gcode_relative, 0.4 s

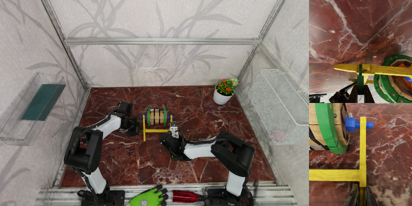R 324 -50 28, 81 -1 -59, -1 -100 2, 10. L 337 135 61, 18 -53 -83, 97 -3 23, 9. Camera -124 66 885, 63 -1 -78, -1 -100 1

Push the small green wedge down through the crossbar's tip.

T1 G91 G1 X-0.7 Y0.9 Z-0.5 A0.0 B0.0 C0.0 S2.8
T2 G91 G1 X-11.5 Y0.3 Z-0.2 A0.1 B6.4 C0.0 S2.3
